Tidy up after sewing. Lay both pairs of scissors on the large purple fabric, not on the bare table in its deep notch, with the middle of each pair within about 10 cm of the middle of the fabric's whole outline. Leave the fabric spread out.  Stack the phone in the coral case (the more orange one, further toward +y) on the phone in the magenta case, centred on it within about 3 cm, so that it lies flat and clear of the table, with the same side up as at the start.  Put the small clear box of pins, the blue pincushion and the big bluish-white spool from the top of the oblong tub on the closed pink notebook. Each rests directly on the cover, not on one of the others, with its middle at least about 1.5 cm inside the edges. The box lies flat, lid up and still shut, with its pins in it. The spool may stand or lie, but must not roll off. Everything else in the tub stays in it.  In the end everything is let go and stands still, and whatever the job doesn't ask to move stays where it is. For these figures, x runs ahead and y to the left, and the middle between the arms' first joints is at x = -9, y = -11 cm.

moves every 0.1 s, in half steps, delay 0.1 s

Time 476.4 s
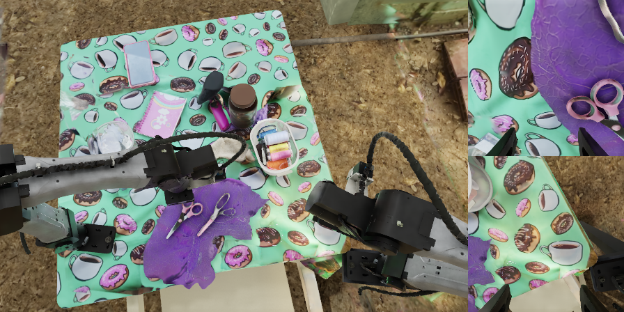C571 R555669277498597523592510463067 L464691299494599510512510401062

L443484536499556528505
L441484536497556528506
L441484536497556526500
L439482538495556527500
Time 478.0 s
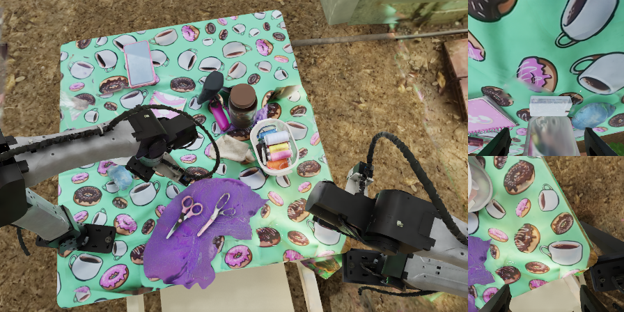C571 R555669277498597523592510463067 L442688314471595513448496415071

L474488501495512509500
L478490498497508508500
L482490496497504506500
L483490494496504504500
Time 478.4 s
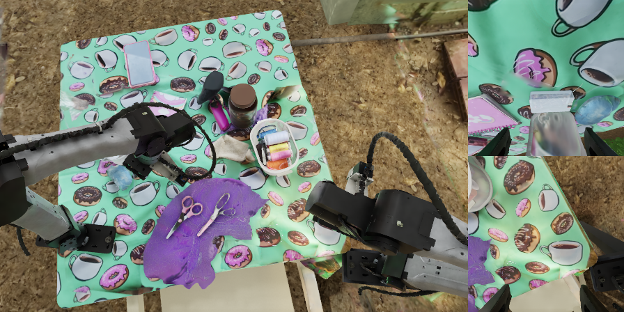C571 R555669277498597523592510463067 L441688315469594514445494417071

L483490494496502504500
L483490494
L485492493
L491492495
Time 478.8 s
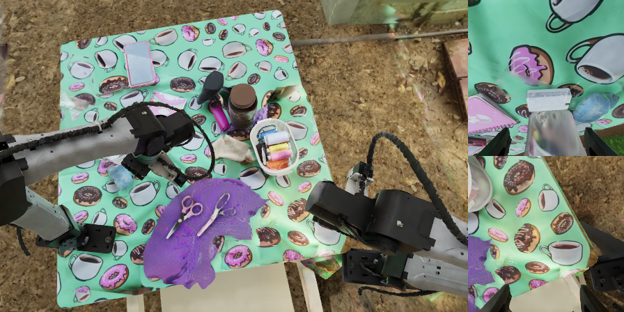C571 R555669277498597523592510463067 L440688315468594513444492417071

L496494498
hold
hold
hold
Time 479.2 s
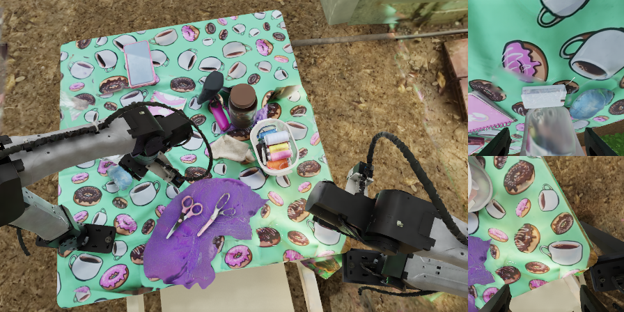C571 R555669277498597523592510463067 L439687314467594512444491417071

hold
L499518506502496500500
L495534509502492500500
L497536508502492500500
L499540510
L501542512
L499546510
